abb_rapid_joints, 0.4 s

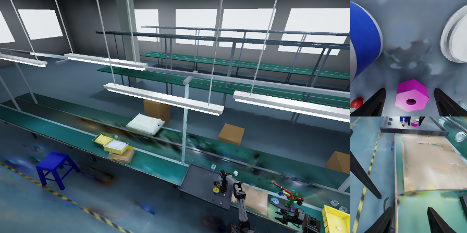R joints -16 81 29 -33 -60 -95, 223 -105 75, 27 83 -49, 96 -24 14, 53. L joints 28 129 102 -60 1 -64, 388 411 31, 3 2 -100, 100 4 3, 74. Camera -861 589 1754, 80 25 -54, 30 -95 0
T_ROB_R: MoveAbsJ [-16.2,81.4,28.8,-32.6,-59.6,-94.5], vmax, fine, tool0;
T_ROB_R: g_MoveTo 53.1;
T_ROB_L: MoveAbsJ [28.2,129.4,102.3,-60.5,0.8,-64.0], vmax, fine, tool0;
T_ROB_L: g_MoveTo 74.3;

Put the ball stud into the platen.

T_ROB_R: g_MoveTo 54.0;
T_ROB_L: MoveAbsJ [28.3,128.7,102.6,-61.7,0.8,-63.4], vmax, fine, tool0;
T_ROB_L: g_MoveTo 74.8;
